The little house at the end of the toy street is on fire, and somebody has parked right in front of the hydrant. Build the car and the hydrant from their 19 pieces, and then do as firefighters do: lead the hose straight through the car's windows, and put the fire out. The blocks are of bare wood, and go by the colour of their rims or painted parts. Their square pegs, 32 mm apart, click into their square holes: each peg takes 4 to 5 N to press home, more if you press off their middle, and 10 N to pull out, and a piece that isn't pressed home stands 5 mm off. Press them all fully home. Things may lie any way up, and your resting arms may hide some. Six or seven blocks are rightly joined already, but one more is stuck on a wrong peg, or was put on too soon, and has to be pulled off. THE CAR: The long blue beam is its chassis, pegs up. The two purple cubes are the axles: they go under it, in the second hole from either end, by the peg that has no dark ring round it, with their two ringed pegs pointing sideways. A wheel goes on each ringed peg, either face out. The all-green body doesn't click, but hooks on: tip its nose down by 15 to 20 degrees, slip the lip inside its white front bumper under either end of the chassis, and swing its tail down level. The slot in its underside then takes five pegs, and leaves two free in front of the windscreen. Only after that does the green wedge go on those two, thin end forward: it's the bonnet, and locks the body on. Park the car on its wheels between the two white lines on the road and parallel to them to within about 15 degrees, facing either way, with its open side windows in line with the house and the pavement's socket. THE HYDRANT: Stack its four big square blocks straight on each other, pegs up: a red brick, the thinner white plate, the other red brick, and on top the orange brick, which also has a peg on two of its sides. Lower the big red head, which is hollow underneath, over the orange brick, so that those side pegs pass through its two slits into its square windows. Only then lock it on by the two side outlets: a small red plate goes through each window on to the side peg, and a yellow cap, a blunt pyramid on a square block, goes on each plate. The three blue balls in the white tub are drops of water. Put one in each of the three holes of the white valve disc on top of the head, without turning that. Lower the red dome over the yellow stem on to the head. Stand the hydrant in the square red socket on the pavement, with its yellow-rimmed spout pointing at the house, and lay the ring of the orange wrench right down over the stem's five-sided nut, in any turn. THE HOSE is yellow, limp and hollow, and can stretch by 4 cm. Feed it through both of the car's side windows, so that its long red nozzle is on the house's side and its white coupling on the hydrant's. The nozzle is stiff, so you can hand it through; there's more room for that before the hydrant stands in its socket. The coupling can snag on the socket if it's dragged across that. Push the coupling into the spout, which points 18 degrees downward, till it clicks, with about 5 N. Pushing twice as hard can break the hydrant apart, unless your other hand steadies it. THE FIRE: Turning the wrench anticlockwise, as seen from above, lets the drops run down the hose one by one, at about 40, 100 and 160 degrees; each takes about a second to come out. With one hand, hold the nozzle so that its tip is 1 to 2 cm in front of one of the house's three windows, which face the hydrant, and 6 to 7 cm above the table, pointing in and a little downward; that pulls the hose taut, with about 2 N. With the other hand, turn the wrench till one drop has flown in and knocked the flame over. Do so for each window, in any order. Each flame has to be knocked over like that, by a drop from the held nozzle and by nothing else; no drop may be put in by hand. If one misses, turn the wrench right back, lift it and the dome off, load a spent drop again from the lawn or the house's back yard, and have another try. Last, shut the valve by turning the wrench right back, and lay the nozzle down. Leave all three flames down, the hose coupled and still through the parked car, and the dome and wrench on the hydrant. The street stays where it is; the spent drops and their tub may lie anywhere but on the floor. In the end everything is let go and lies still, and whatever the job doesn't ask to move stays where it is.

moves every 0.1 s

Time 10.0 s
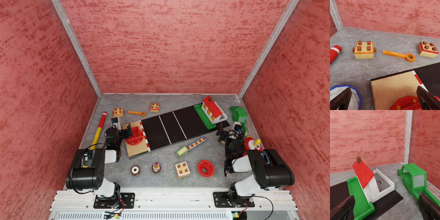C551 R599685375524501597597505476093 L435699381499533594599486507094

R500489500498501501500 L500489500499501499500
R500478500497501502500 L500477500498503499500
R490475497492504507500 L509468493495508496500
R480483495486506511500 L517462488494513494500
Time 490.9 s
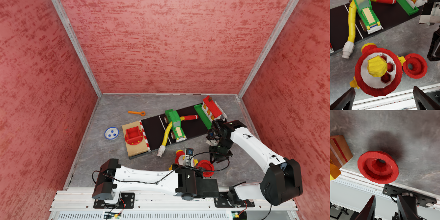C551 R567696321486595474596520521031 L528676310514573567599493487083

R510509502492520480500 L493497505504499505500
R510508502493518481500 L493497505504499505500
R510507501495513484500 L493497505504499506500
R509507500497509487500 L493497505504499506500
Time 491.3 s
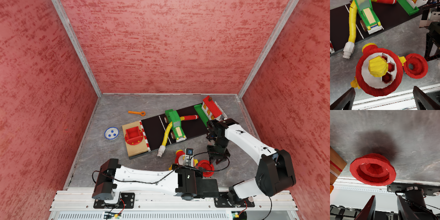C551 R567699320493594465600507501031 L528676310513573567599494487083

R509508500499506490500 L494498505504499505500
R509507500500504491500 L495499505504499504500
R509506500500502492500 L495499504504499504500
R509506500500500493500 L495499504504499504500
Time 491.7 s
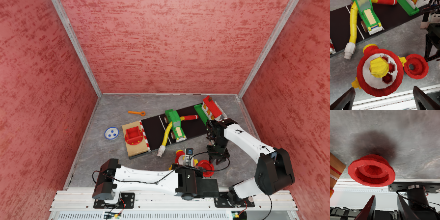C551 R567699320494593464600505496031 L528675310513573567599495487083

R509506500501500493500 L495499504504499504500
R509505500501499494500 L495500504503499504500
R509505500501499494500 L495500504503499504500
R508505501501499494500 L495500504503499504500
R509505500501499494500 L495500504503499504500
R509505500501499494500 L495500504503499504500
R509505500501499494500 L495500504503499504500
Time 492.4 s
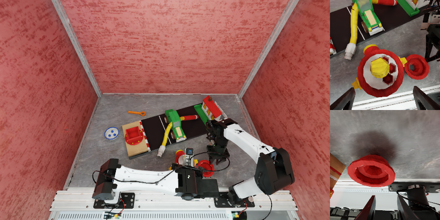C551 R567700320495593464600504496031 L527675311512572568599496487083

R509505500501499494500 L496500503503499504500
R508505500501499494500 L498499502502499502500
R507504501501499495500 L499498501
R505503502501500496500 L499498501
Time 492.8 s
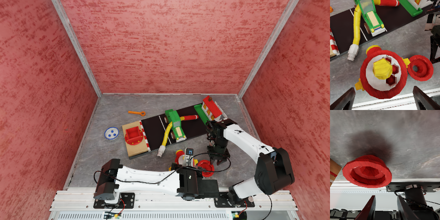C551 R568700320498593464600501497031 L527676311510571569599499488083

R503503502501500497500 L500498501
R503503502 L500498501
R502502501 L500498500
R502502501 L500498500
R502502501 L500498500
R502502501 L500498500
R502502501 L500498501
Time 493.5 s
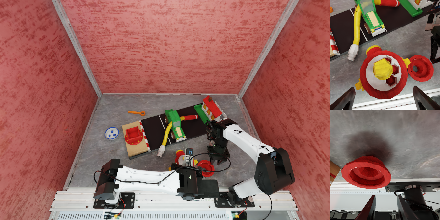C551 R569700320499593465600500497031 L526676311510571569599499488083

R502502501 L500498501
R502502501 L500498501
R501502501
L500498500
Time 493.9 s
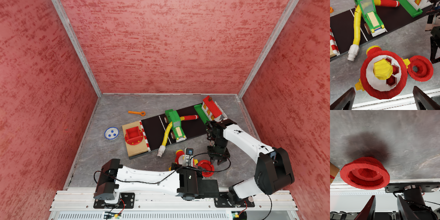C551 R569701320500594465600499497031 L527676311510571570599499488083

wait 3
R501506499 L501503505500493500500
R501512497 L502507510500485501500
R501516496 L502512514500481501500
R499517497 L497517516500481502500
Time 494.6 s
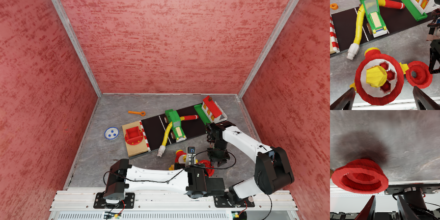C551 R570704319501593463600498497031 L529677314502571570600498500083

R498515499 L492515513500484502500
R498512500 L492510511500487501500
R498510500 L494507509500489500500
R498509500 L494508508500490501500
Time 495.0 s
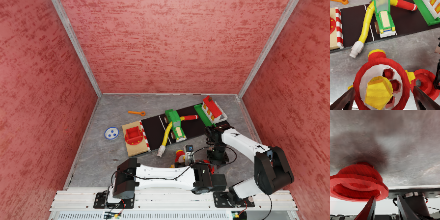C551 R570709317501593464600498497031 L528680317493571570599497513083

R497507500 L495508507500492502500
R497507500 L494509506500492502500
R498507500 L494509507500492502500
R498505500 L494507505500494502500
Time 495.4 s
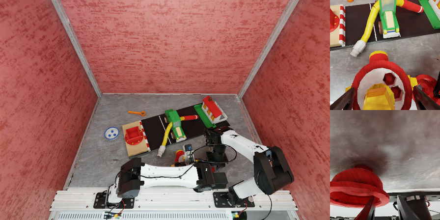C551 R570711317501593464600498497031 L528682319489571570598497519083

R498502501 L495506504500496502500
R498500502 L495504502499498503500
R498500501 L495503501499499503500
L495503501499499503500
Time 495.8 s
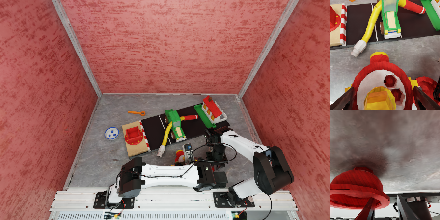C551 R570712317501594465600498497031 L528682320487571570598496522083

L496504501499499503500
L496504501499499503500
L496504501499499503500
L496504501499499503500
L496505501499499503500
L496504501
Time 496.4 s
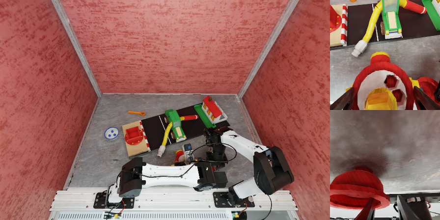C551 R570712317501594465600498497031 L528682320486571570597497522083

L497503501
L497503501
L497503501
L497503500
L497503500
L498503500
L498503500
L498503500
L498503500
L498503500
L498503500
L498503500
L498503500
L498503500
L498503499
L499502499
L499502499
R500500500500499500469 L499502499500500501460
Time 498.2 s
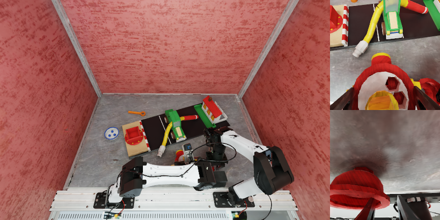C551 R570712317501594465600498497022 L527683320485570569597498523074

R500500500500499500469 L499502499500500501460
R500500500500500500488 L499501499500500501460
R500500500500500500488 L499501499499500500460
R500500500500499500488 L499501499499500500460
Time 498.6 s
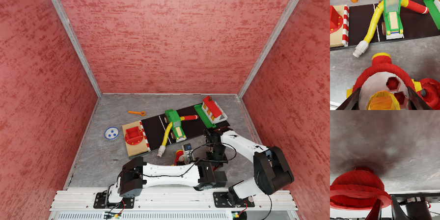C551 R570712317501594465600498497013 L527683320485570569597499523065

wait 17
R500489500501499500490 L499490500500503500490
R500477500502499501490 L497479501500506500490
R494470503506494504490 L487472509500513501490
R489466505510490507490 L478464516501519500490
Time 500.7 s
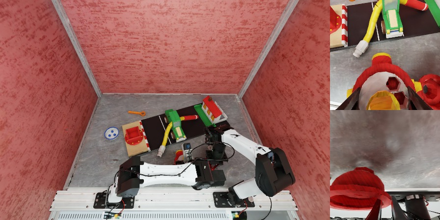C551 R568707319500595469600500501013 L525682320487573567598501518065

R481473506512487509490 L471458524503523499490
R475480508512486510490 L472453530506525498490
R479488507508490509490 L487457527508521495490
R474490512510490511490 L493458527509521494490
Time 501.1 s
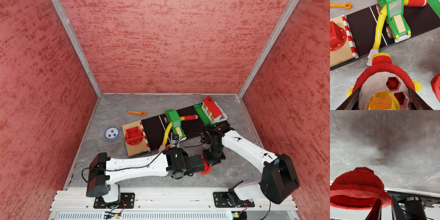C551 R562702320497597477598506516013 L511676326498577564600504498065

R469490517513489513490 L493459528509522494490
R471490517512491512490 L496462525509519493490
R468489519514490513490 L491456527511519492490
R466489521515489514490 L492452528511521491490
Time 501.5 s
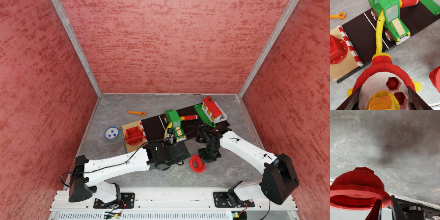C551 R555702323492599485595512528013 L504672331509578561598504480065

R469489519513490513490 L496456525511518491490
R467487521514490514490 L493454528511519491490
R464486523515489515490 L493453529512522490490
R468488520513490514490 L498457526511519489490
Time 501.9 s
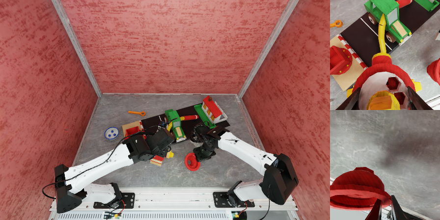C551 R547701327485599493590517541013 L495669337519580557593503465065

R465487521514489515490 L494454529513521489490
R463487522515488515490 L494453530513524489490
R466487520513490514490 L499455528513521489490
R463486522514489515490 L496454530515523489490
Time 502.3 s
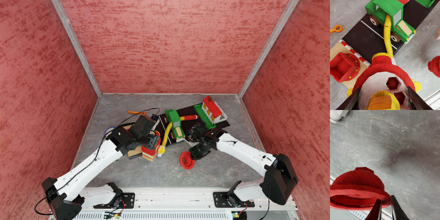C551 R540700330477597500583520553013 L485667342528582550587499451065

R461486524515488515490 L496453530516526489490
R464487521513489514490 L499452528516523488490
R461486522514488515490 L494451531518524490490
R459484524515487516490 L494451532518528490490
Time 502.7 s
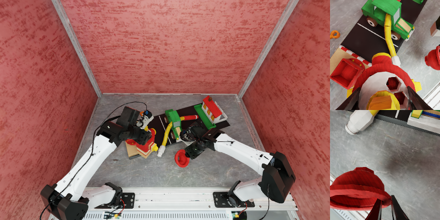C551 R532700333469595506574521564013 L477665348540582542578494438065

R464484522513489515490 L499454529517525490490
R461483523514488516490 L494458532518526492490
R457481525516487517490 L492461530518529492490
R462481521514489516490 L497461526517525492490
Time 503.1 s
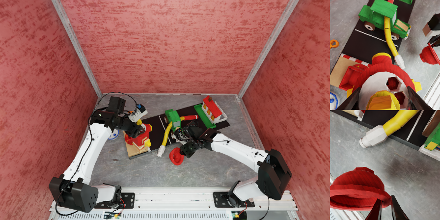C551 R525700337461592510566520572013 L471664354549580534568489427065

R459480523515487517490 L491464528518525493490
R456478525517485518490 L490465526517528493490
R450478526519483519490 L487465527515529492490
R447476526520482521490 L484469528515527493490
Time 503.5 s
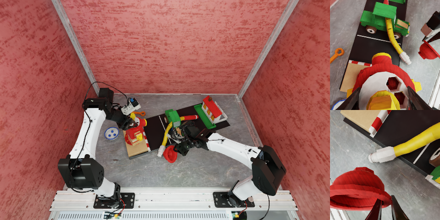C551 R514700342450585513552518584013 L461661363558578525551489415065

R447473527520482521490 L489473520514525494490
R447471528520481522490 L493474513513524493490
R458471522516486519490 L501474507512518493490
R461472519516487518490 L504479504511513492490
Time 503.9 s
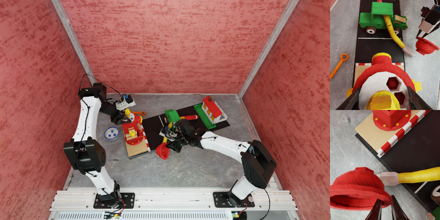C551 R504698347438577515537512592013 L454661368562577517535492407065

R464472517515488517490 L507482503510509492490
R466474517514488516490 L507483504509506492490
R468475516512489515490 L507483507509504493490
R471475514511490514490 L508482508509503493490
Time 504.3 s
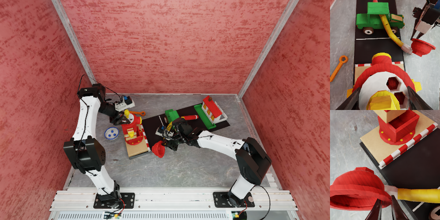C551 R497697350431571514527507596013 L454661367563576515531493405065

R473474513511492514490 L509482507508503493490
R476475512510493513490 L509482507508502493490
R481477509508494511490 L509482507508502493490
R481477510508494511490 L509482508508502493490
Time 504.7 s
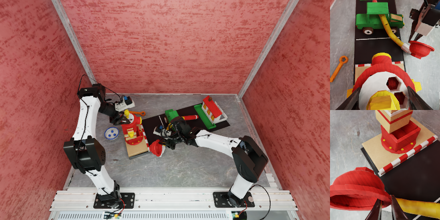C551 R494697351428568514522504598013 L454662367563576515530494405065

R481477510508494511490 L509481508508502493490
R480478510508494511490 L509482508508501493490
R481478510507495511490 L509481508508501493490
R484478508506496510490 L509482508507501493490
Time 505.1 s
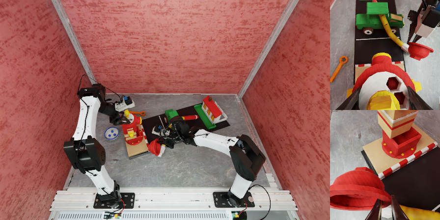C551 R491696352425565513518501598013 L454662367563576515530494405065

R486478507505497510490 L509482508508501493490
R487479507505497509490 L509481508508501493490
R488479506505498509490 L509481508508501493490
R489480506505498508490 L509482508508501493490
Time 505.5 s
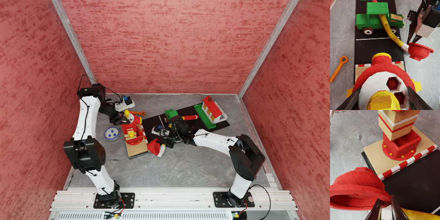C551 R490696352425564513517500599013 L454662367563576515530494405065

R489481506504498508490 L509482508508501493490
R490481506504498508490 L509481508508501493490
R490481506504498508490 L509482508508501493490
R490481506504498508490 L509482508508501493490
R490481506504498508490 L509481508508501493490
R490481506504498508490 L509481508508501493490
R491483506504499507490 L509481508508501493490
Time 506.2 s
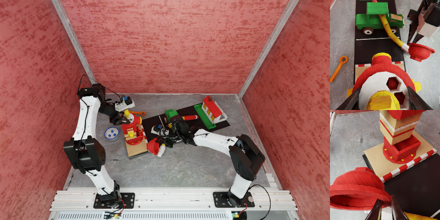C551 R489694352423562512515500599013 L454662367563576515530494405065

R493487506503499505490 L509482508508501493490
R497492504501500503490 L509481508508501493490
R499495503 L508482507507501493490
R500498502 L507483507507501494490
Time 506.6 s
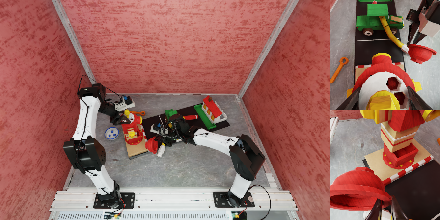C551 R487691353420559513514498599013 L454661367564575515530494405065

R500499502 L507483507507501494490
R500499502 L507484507507501494490
R500499502 L507484507507501494490
R500499502 L506484507507501495490
R500499502 L506484507507501495490
L506484507507501495490
L506484507507501495490
L506484507507501495490
L506484507507501495490
L506485506506501495490
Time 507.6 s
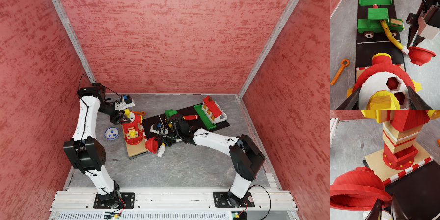C551 R487691353420558513514498599013 L455659368566573517529495405065

L504489505505501496490
L503494502503501498490
L501497502
L501497501
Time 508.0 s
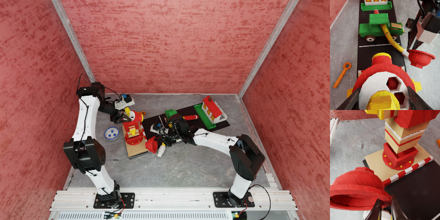C551 R487691353420558513514498599013 L456658368568571518529497404065

L501497501
L501498501
L501498501
L501498501
L501498501
L501498501
L501498501
L501498501
L500498501
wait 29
L501501501
L501501502
L501505502
L500508502
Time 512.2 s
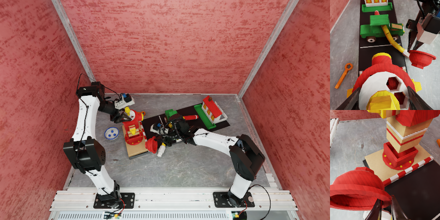C551 R487691353420558513514498599013 L456657369568571519528498404065

L499509502
L498511501
L497512500
L497513500
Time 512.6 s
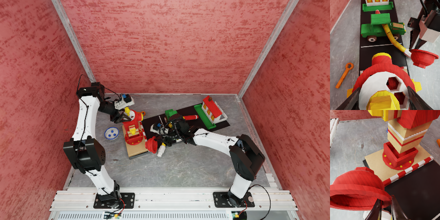C551 R487691353420558513514498599013 L455659370568571519529498404065

L498512500
L499511500
L499510500
L499510499
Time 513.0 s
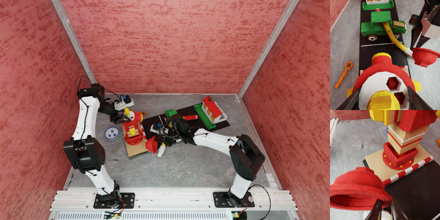C551 R487691353420558513514498599013 L454661370568571519529498404065

L499510499
L500508498
L500506498
L500505498
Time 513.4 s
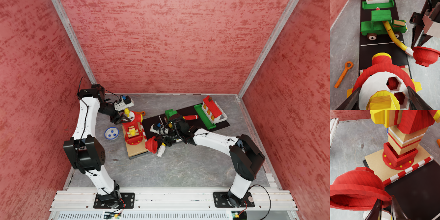C551 R487691353420558513514498599013 L454662370568571519529498404065

L500505498
L501505497
L501505497
L501505497
L501504497
L501504497
L501503497
L501502498
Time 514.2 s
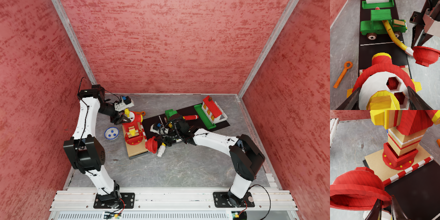C551 R487691353420558513514498599013 L454662370568571519529498404065

L501502498
L501502498
L501502498
L501502498
L501501498
L500500498
L500499498
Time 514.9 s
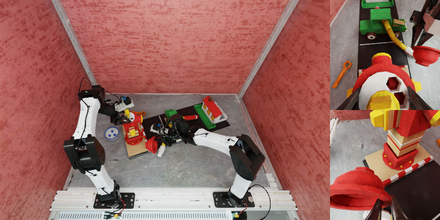C551 R487691353420558513514498599013 L454663370568571518529497404065

L500499498
L500499498
L500498498
L500498499
L500498499
L500498499
L500498499
L500499499
L500500499
L500501499
L500502499
hold
L500500499
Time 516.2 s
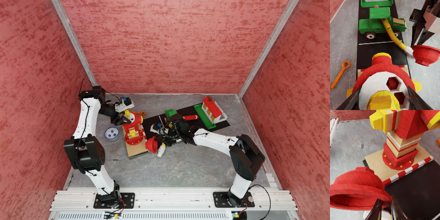C551 R487691353420558513514498599013 L454664370568571518528496404065

L500500499
hold
L500500498
L499500498
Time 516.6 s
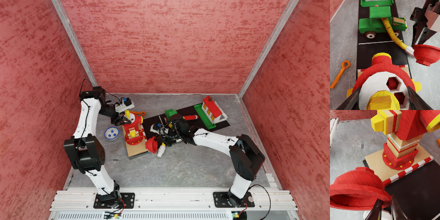C551 R487691353420558513514498599013 L454666370568571518528497404065

L499501498
L499500498
L498500498
L498500497
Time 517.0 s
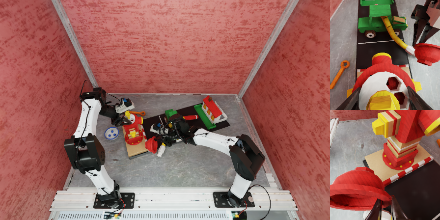C551 R487691353420558513514498599013 L454667370568571517528496404065

L499497498
L501495499
L501495499
L501495499
L501495499
L501495498
L501495498
L501495498
L501495498
L501495498
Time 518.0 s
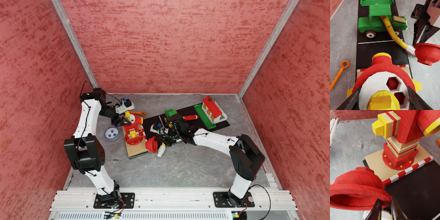C551 R487691353420558513514498599013 L454667370568571518528497404065

L501495498
L501496499
L501496499
L500497499
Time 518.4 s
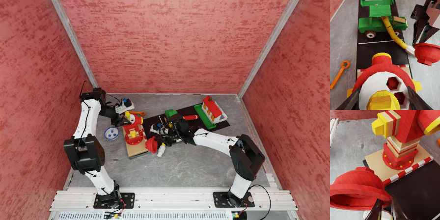C551 R487691353420558513514498599013 L454667370568571518528497404065

L499497499
L500498499
L500498499
L500498499
L500498499
L500498499
L500498499
L500498499
L500498499
L500498500
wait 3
L499503499
L499507498501500500490
L499512498
